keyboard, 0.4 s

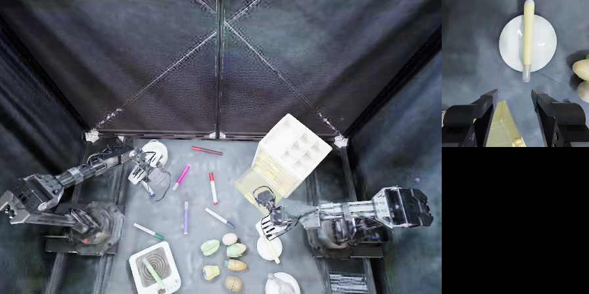R 218 1036 171, -2 100 0, -91 -1 -42, 41. L -240 1041 381, 27 96 -3, 61 -15 78, 43. Camera 1134, 2 90 44, 100 -3 0

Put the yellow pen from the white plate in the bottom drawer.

R> f3 s1 L> a26 f5 w9 k2 e6 j2 x1
